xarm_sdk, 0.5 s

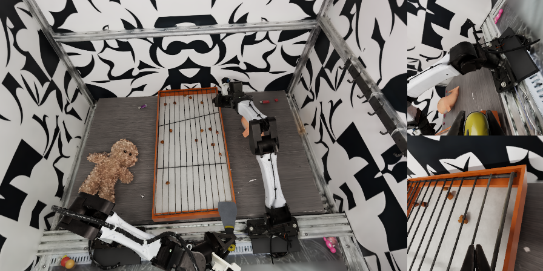R 644 -126 81, 60 57 -56, 30 -81 -50, 0. L -61 -120 167, 34 -89 -31, -50 10 -86, 20. Camera -187 -31 980, 56 -2 -83, -6 -100 -1
right.set_servo_cartesian([644.5, -125.7, 80.7, -138.4, -41.0, -10.1])
right.set_gripper_position(0)
left.set_servo_cartesian([-60.7, -120.4, 167.2, -109.6, -24.3, -150.6])
left.set_gripper_position(192)

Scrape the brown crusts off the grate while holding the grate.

right.set_servo_cartesian([639.0, -130.5, 57.4, -141.3, -37.7, -9.3])
right.set_gripper_position(1)
left.set_servo_cartesian([-60.1, -123.2, 167.3, -108.9, -24.2, -149.4])
left.set_gripper_position(0)
